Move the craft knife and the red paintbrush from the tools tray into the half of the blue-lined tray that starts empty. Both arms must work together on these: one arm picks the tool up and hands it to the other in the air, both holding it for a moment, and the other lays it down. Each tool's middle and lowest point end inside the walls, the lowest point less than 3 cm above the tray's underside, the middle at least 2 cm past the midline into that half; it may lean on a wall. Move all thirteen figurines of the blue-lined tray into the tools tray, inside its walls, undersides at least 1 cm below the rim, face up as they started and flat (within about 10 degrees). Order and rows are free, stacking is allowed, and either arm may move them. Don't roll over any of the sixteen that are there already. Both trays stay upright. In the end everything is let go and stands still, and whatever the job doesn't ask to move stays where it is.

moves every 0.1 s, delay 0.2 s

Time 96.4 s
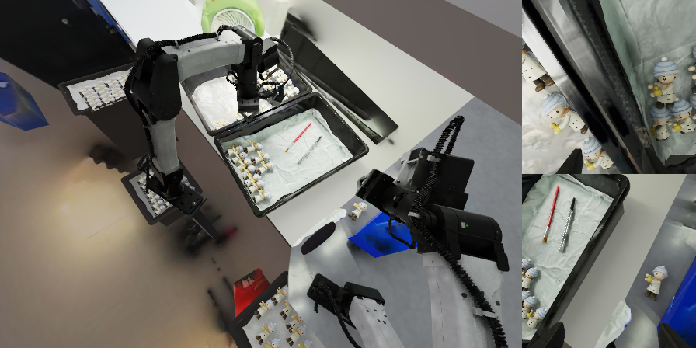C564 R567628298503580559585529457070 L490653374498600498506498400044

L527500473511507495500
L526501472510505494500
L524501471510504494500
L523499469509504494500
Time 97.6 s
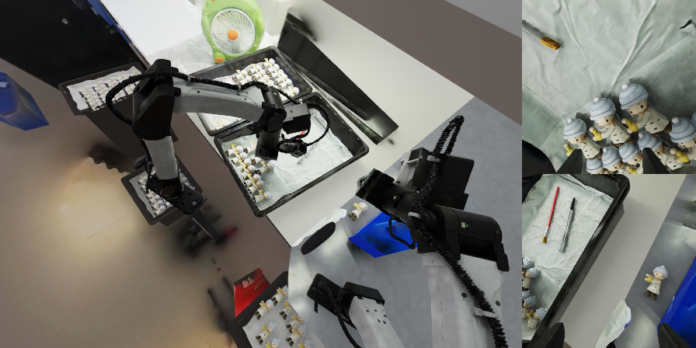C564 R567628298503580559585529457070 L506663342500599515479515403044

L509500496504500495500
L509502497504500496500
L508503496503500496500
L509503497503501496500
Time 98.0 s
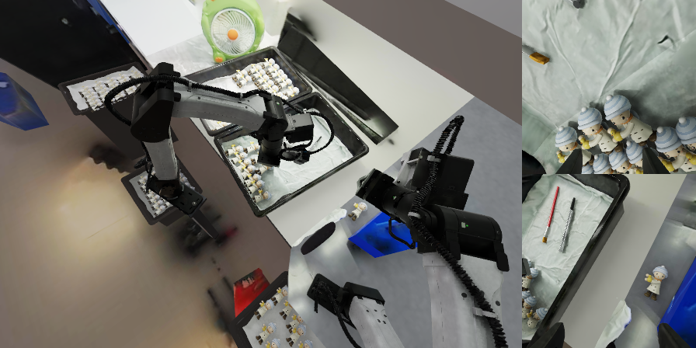C564 R567628298503580559585529457070 L508664338502598518477517404044

L508505497503501497500
L508505497503501497500
L508504498502500497500
L507503500
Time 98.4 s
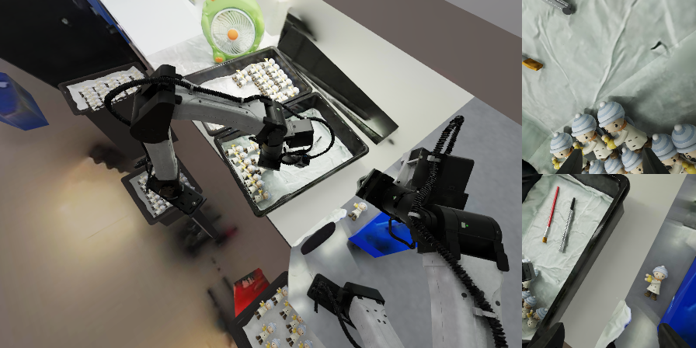C564 R567628298503580559585529457070 L509665336503598519476519405044

L506502501
L505501501
L505501501
L505501501
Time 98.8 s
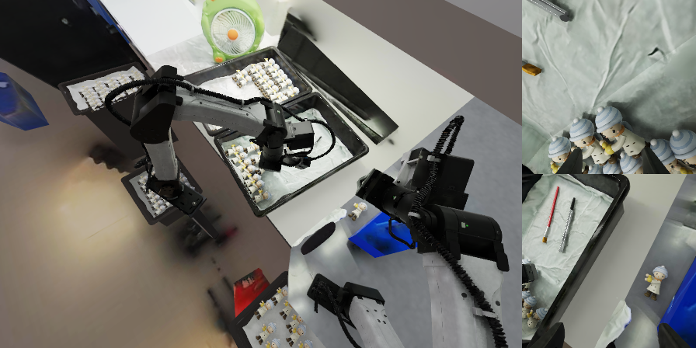C564 R567628298503580559585529457070 L510666336504598519476520405044

L504501501
L503500500
L502499500
hold
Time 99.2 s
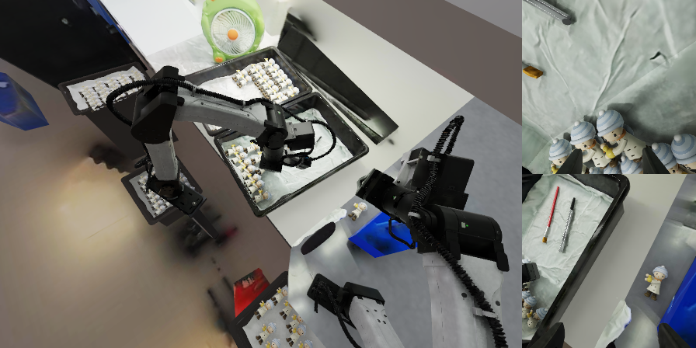C564 R567628298503580559585529457070 L510666336505598520477520405044

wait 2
L499504502
L498510504
L498516505
L498519506
L500515505
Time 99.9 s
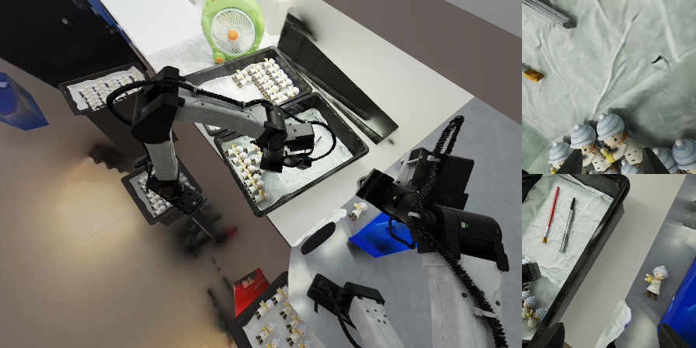C564 R567628298503580559585529457070 L511668336506598520477521405044

L501513506
L502511507
L501511507
L499512506
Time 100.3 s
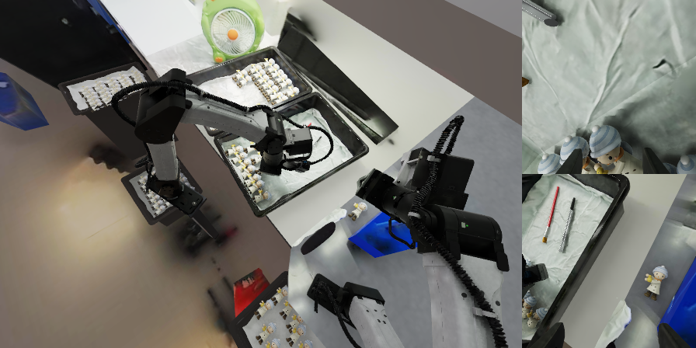C564 R567628298503580559585529457070 L511672336505598520477521405044

L499508505
L497508506
L496508506
L495508507
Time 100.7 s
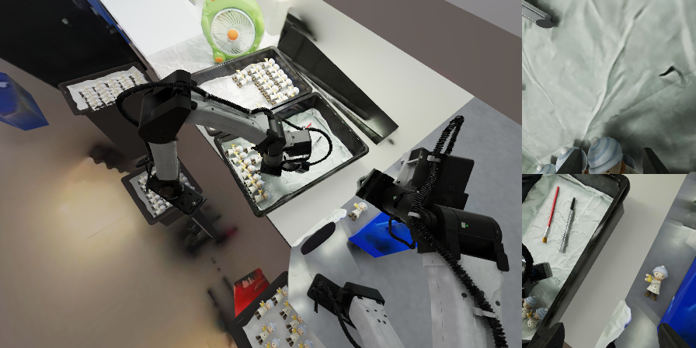C564 R567628298503580559585529457070 L511675337506598521478521405044

L496506505
L498503505
L498502504
L497502504
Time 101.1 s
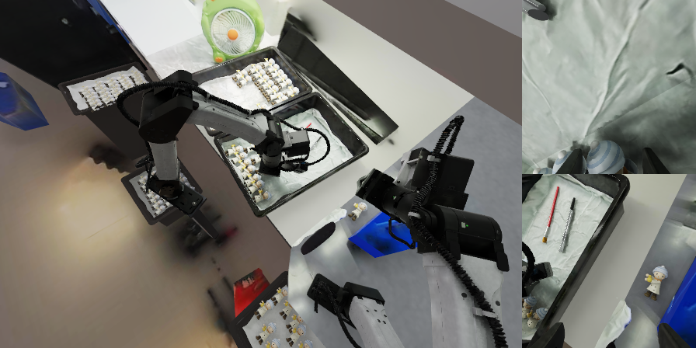C564 R567628298503580559585529457070 L510677338505598521478521405044

L497502504
L496502503
L497502503
L498501501
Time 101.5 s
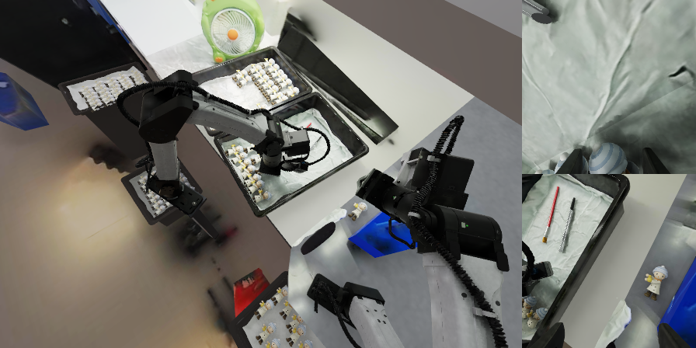C564 R567628298503580559585529457070 L510677338506598521478522405044

hold
hold
L500500499500500500470
L500500499500500500470
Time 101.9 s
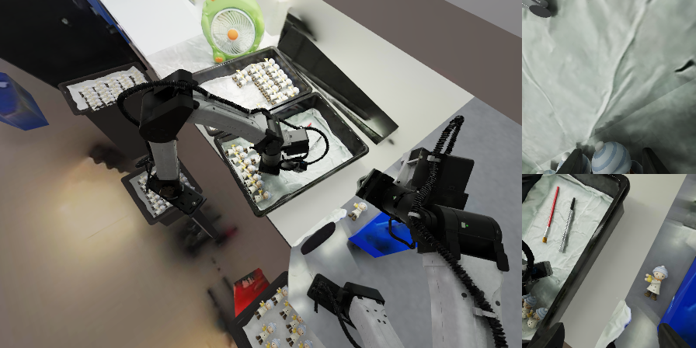C564 R567628298503580559585529457070 L510677339505598521476521405044

L500500499500500500484
L500500499500500500485
L500500499500500500485
L500500499500500500485
L506496499
L512491499
L513477501
L512464503
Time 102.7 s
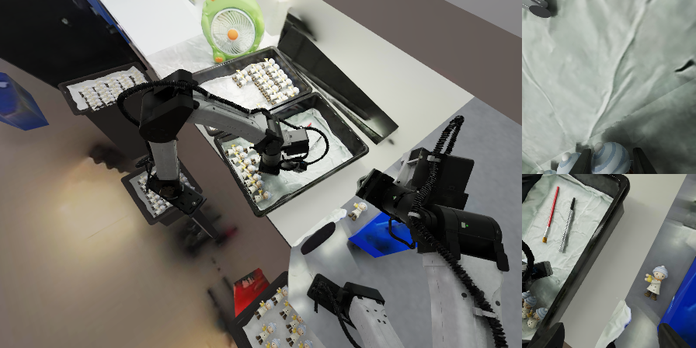C564 R567628298503580559585529457070 L510677339505598521476521405031

L508449513
L504442522500498501490
L498436534500497502490
L491436541499496502490
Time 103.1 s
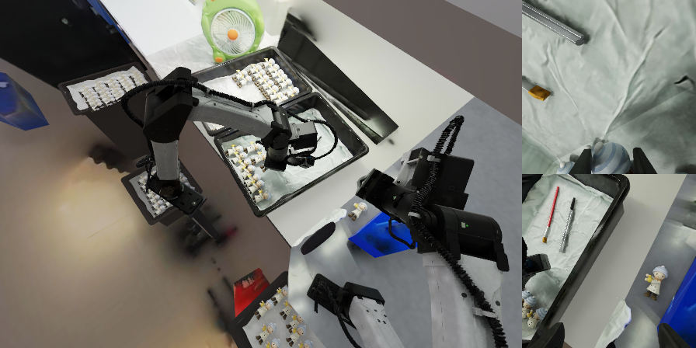C564 R567628298503580559585529457070 L515669341507598521477522405031

L480448538499496504490
L474460533498497505490
L472473530497498506490
L476478532498498504490
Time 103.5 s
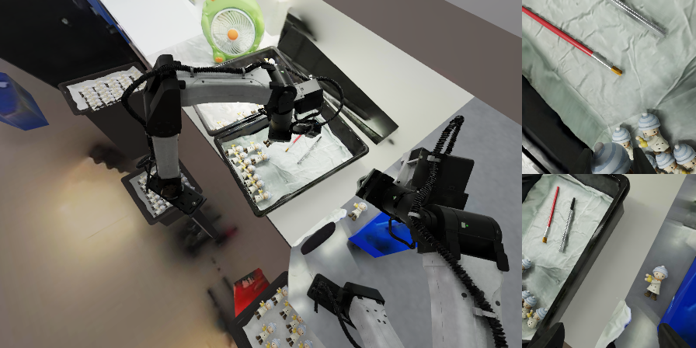C564 R567628298503580559585529457070 L516652355508597523484524404031

L481483536498497502490
L484488537498496501490
L487493538498496501490
L489496538498497501490
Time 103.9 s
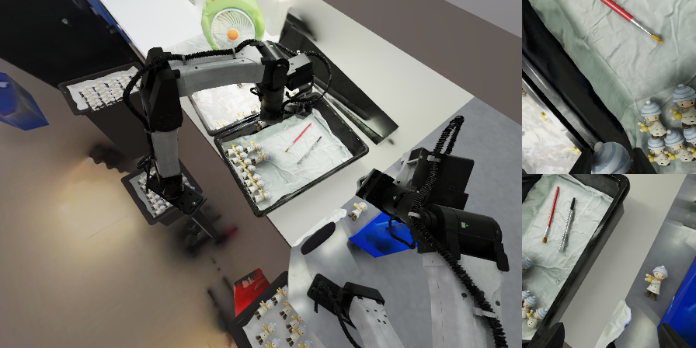C564 R567628298503580559585529457070 L508646368503597523490524403031

L491497538498497500490
L492498538498497499490
L492500538498497499490
L493501538498496499490
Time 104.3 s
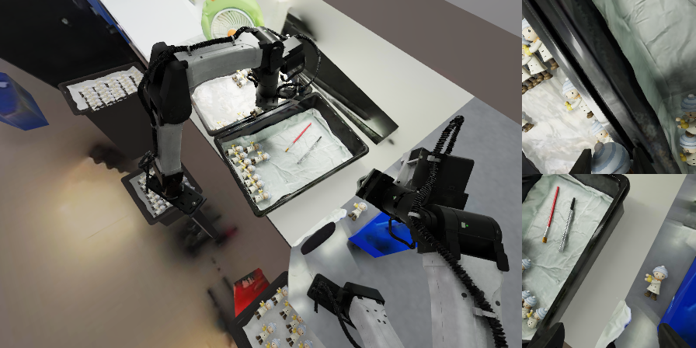C564 R567628298503580559585529457070 L504647383500597524496524403031

L494504537498496498490
L495506537498496498490
L495511535498497498490
L497514535498498497490
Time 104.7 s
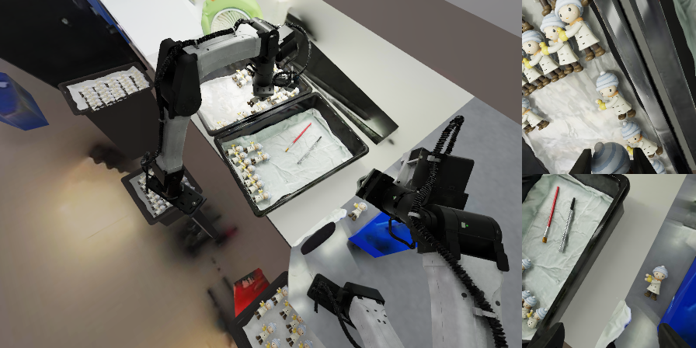C564 R567628298503580559585529457070 L501650397497597524502524403031

L499520531498498497490
L503522529500498496490
L507514522501499495490
L510512518501500494490
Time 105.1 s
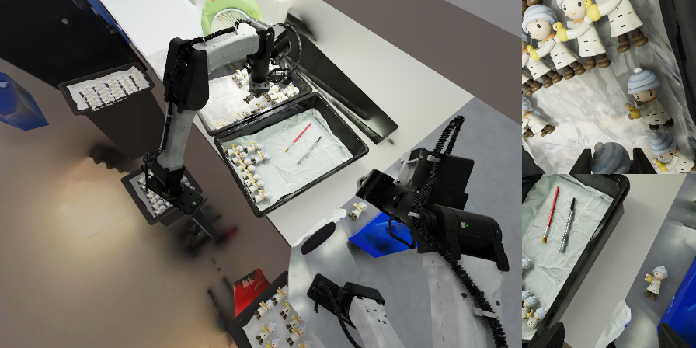C564 R567628298503580559585529457070 L496658407493598520507521402031

L510510515502500494490
L509512515501499495490
L507512513501499495490
L505511509500500496490
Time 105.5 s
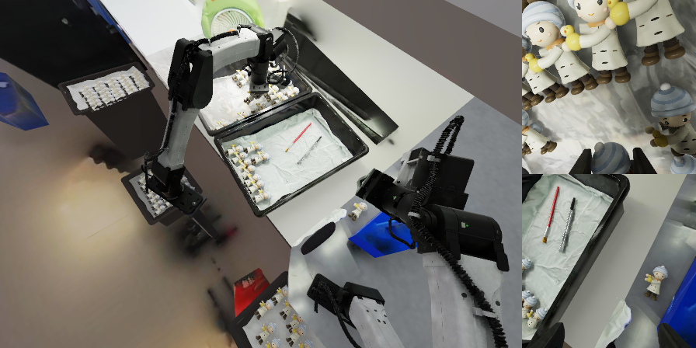C564 R567628298503580559585529457070 L496664412494598521509521403031

L506509506500500496490
L506509503499500497490
L506511500499500497490
L506513499498500497490
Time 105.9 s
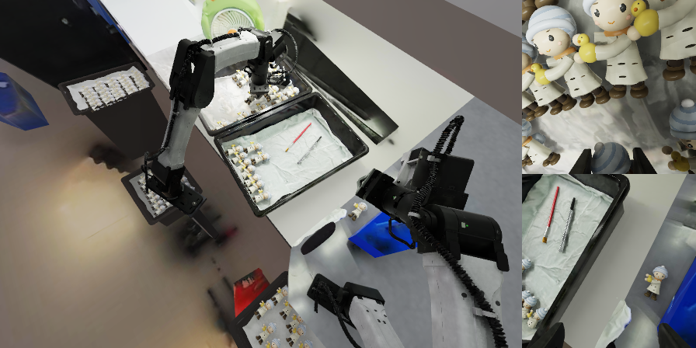C564 R567628298503580559585529457070 L497666414495597522510523403031

L506513498498500497490
L507509499499500497490
L507507499499500497490
L506505499499501497490
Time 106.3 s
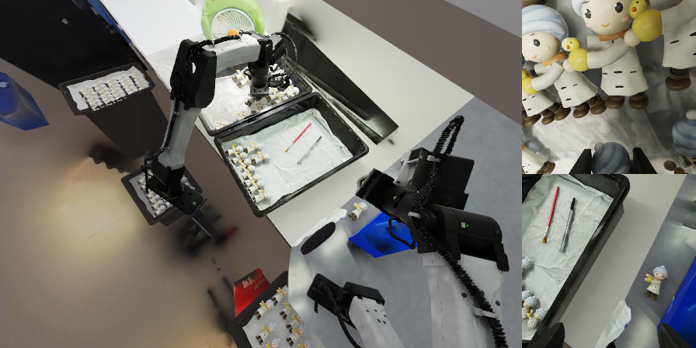C564 R567628298503580559585529457070 L497669414494597522510523403031

L506504499499501497490
L505503499498500497490
L506502498498500497490
L505501499
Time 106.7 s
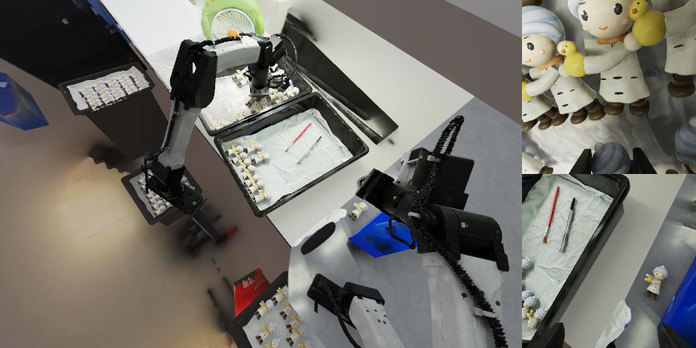C564 R567628298503580559585529457070 L497670414495597522510523403031

L504501500
L503499501
L503498501
L502497502
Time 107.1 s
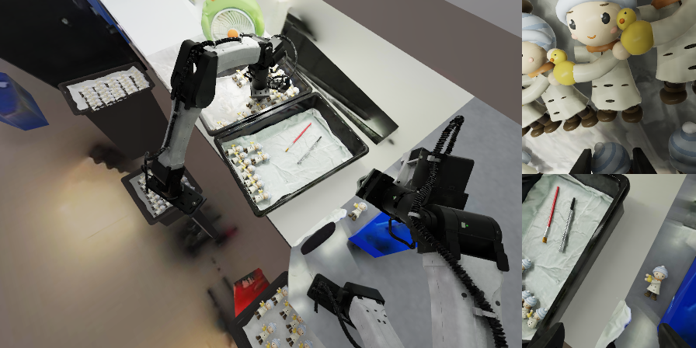C564 R567628298503580559585529457070 L498671413496598520510521403031

L502497502
L501497502
L501497502
L500498501
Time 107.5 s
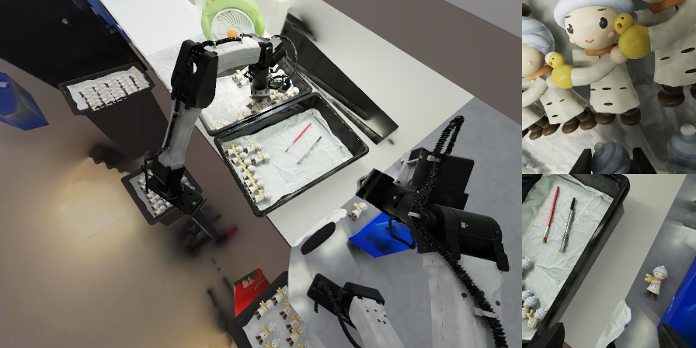C564 R567628298503580559585529457070 L498671414497598520510520403031

L500498501
hold
hold
L500500500500500501514
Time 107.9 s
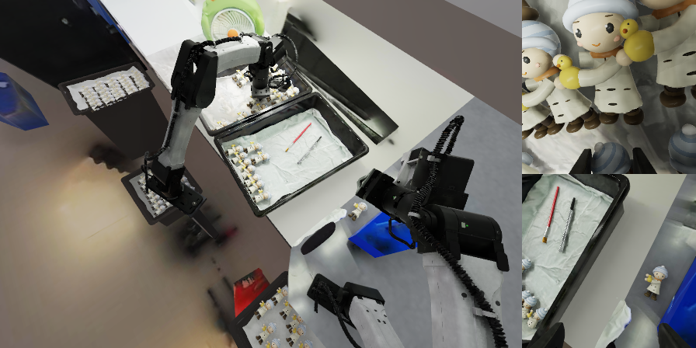C564 R567628298503580559585529457070 L499671414497598521510521403031

L500500500500500501510
L500500500501500501507
L498501500
L498502500
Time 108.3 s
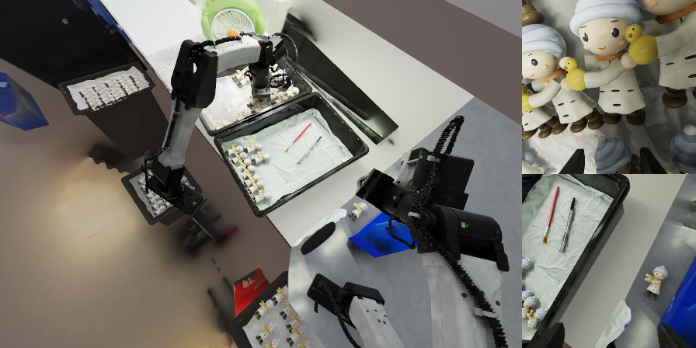C564 R567628298503580559585529457070 L499670414498598521510521403041

L497502499
L497490497
L497479496
L496460492499500499500
L494444486498499498500
L495442473496499497500
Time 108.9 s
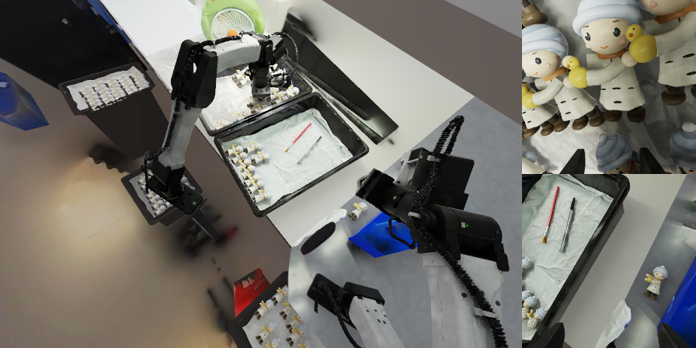C564 R567628298503580559585529457070 L499669414498598521510521403040

L496442461495499495500
L500448451495499494500
L504454446495500493500
L504469441494500493500
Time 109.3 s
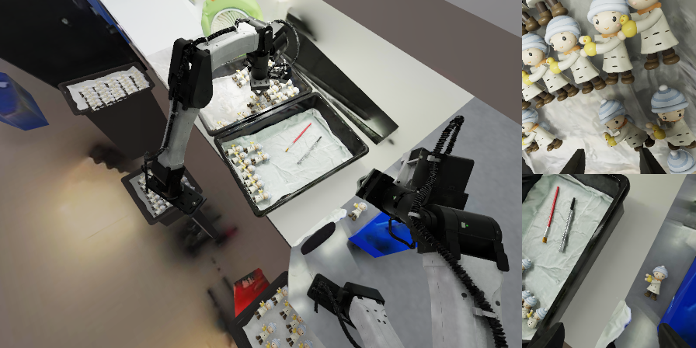C564 R567628298503580559585529457070 L498657411499598520511520403040

L503482440493499494500
L502492442493498494500
L505494446494498492500
L507497450496497491500
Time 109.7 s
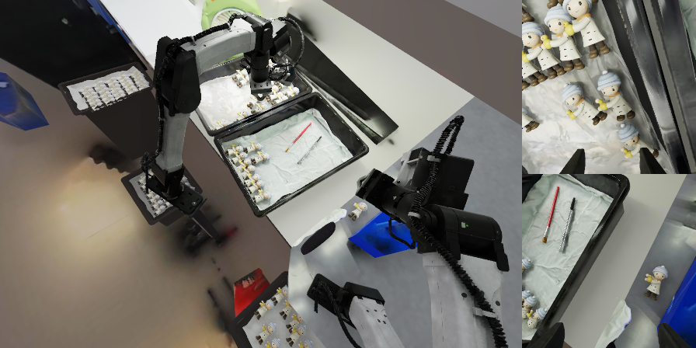C564 R567628298503580559585529457070 L500650395503599515511515402040

L509499454497497489500
L510501455498497488500
L511503456497497488500
L511504456498498488500
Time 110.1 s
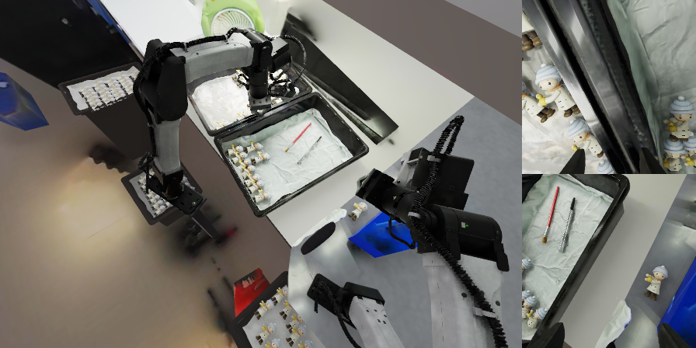C564 R567628298503580559585529457070 L499653379505599509512509401040

L512505456498498489500
L511506456498498489500
L511505460498497489500
L509501471498497490500
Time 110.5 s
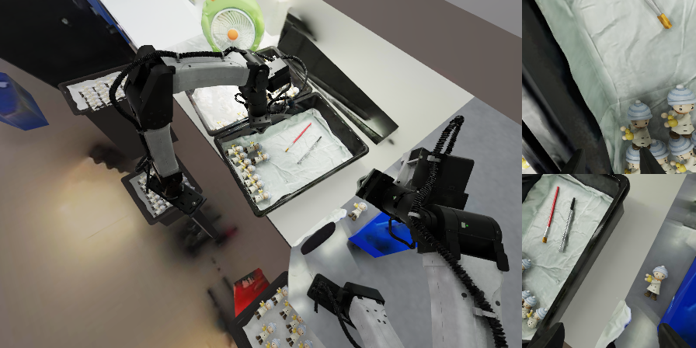C564 R567628298503580559585529457070 L500659365509599506513505401040

L509499476498497490500
L508499479499497491500
L506500477498498491500
L506499479498499492500
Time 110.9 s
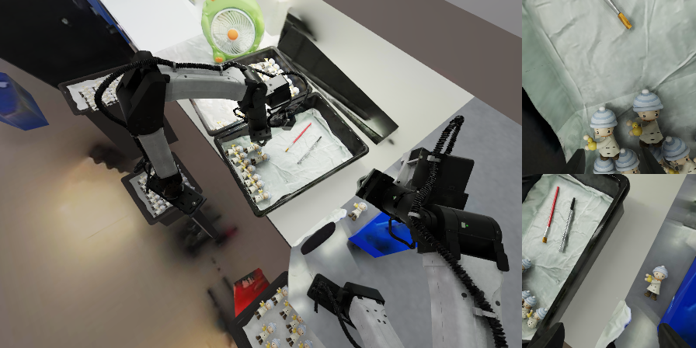C564 R567628298503580559585529457070 L501662356512599505514503401040

L506496484499499492500
L506497488499499493500
L506498490499499494500
L505500492499500494500
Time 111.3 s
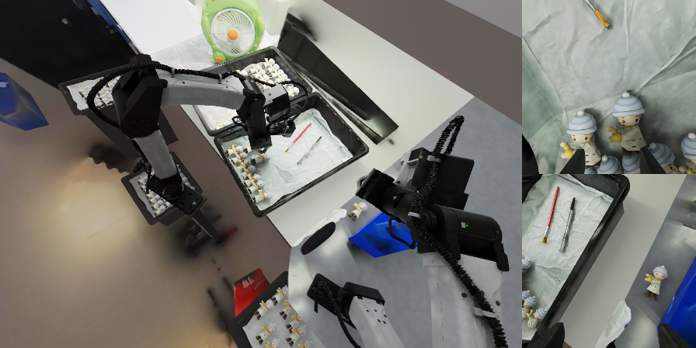C564 R567628298503580559585529457070 L502665351515599504515502401040

L505501492499500495500
L504502492499500495500
L505501492499500495500
L504500493499500496500
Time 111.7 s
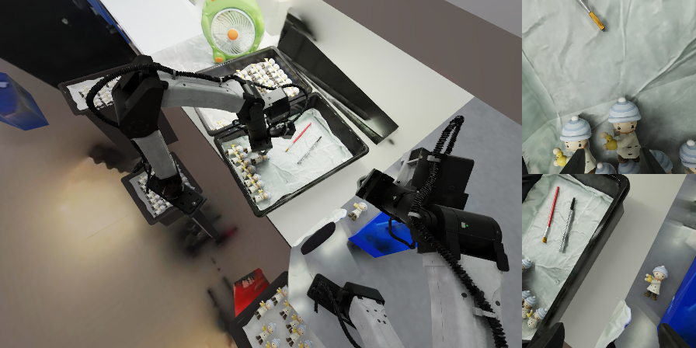C564 R567628298503580559585529457070 L502667350516599504516502401040

L503498493499501496500
L503497494499501496500
L501497494498501497500
L501497494498501497500
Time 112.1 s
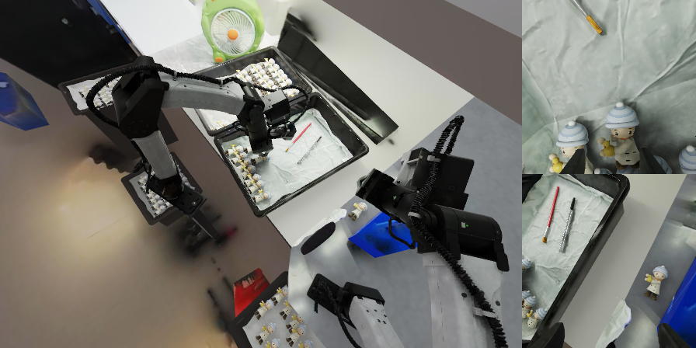C564 R567628298503580559585529457070 L503667350517598505516502401040

L501497493498501497500
L501496494499501497500
L501495496
L502494498
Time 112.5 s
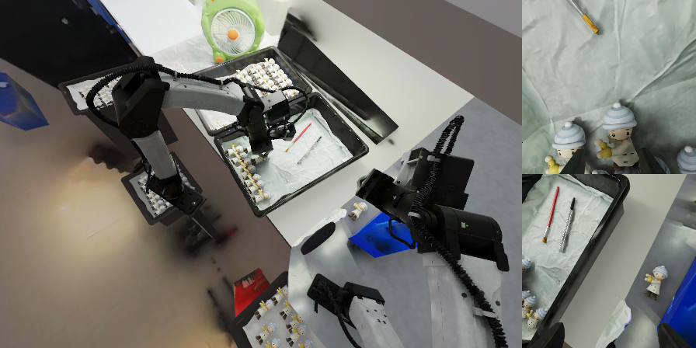C564 R567628298503580559585529457070 L503668349517598503516500401040

L502496500
hold
hold
hold
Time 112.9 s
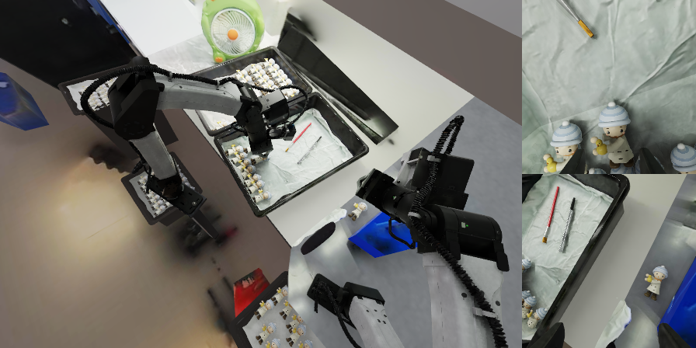C564 R567628298503580559585529457070 L503666348520598503515500401040

L502507499
L505512499
L506519500
L506525501
L506531502
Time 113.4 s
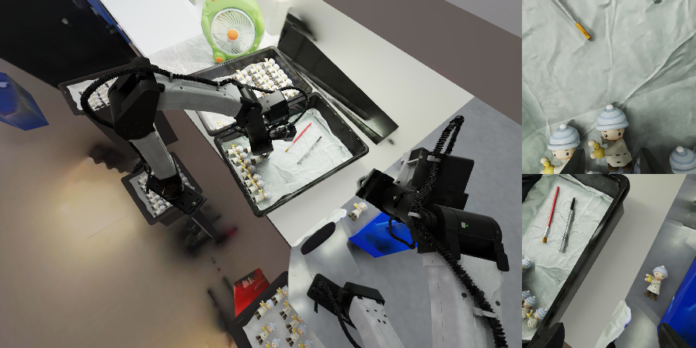C564 R567628298503580559585529457070 L504667348521598503515500401040

L505532502
L505523502
L504515502
L503509502
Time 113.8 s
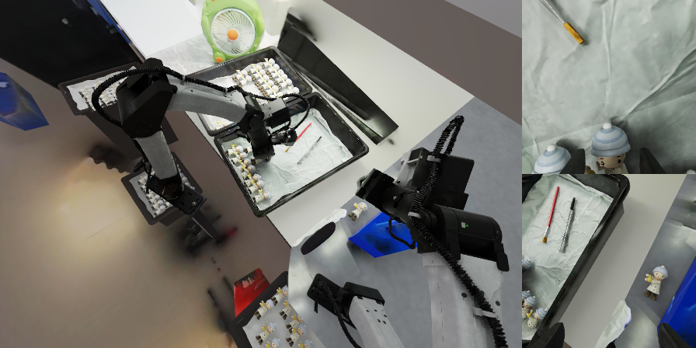C564 R567628298503580559585529457070 L505674348521598503515500401040

L501509502
L499509501
L498510501499499503500
L498508501499499503475
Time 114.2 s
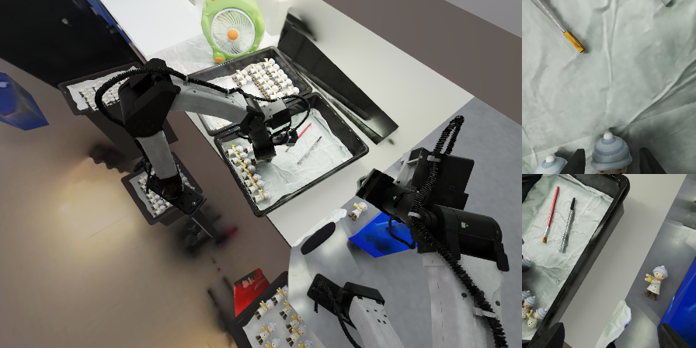C564 R567628298503580559585529457070 L507675348522597504515500401040

L499505501500499502475
L499501501500500501486
L500501501500500501490
L500500501500500501490
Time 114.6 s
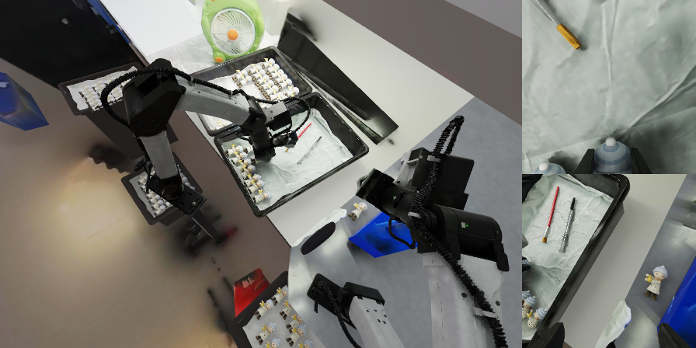C564 R567628298503580559585529457070 L506677348520598503516499401026

L500500501500500500490
L503493502
L506486504
L506470506
L504456507501499500490
L500442514500497501490
L495433520500495501490
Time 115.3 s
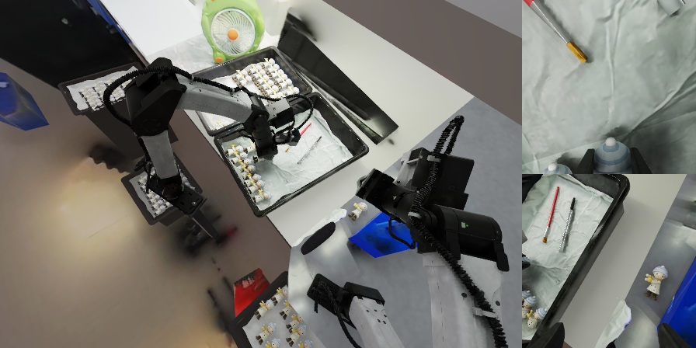C564 R567628298503580559585529457070 L509673349521598503516500401026

L489432530500493501490
L482438533500494502490
L475454532499495504490
L473467530498497505490
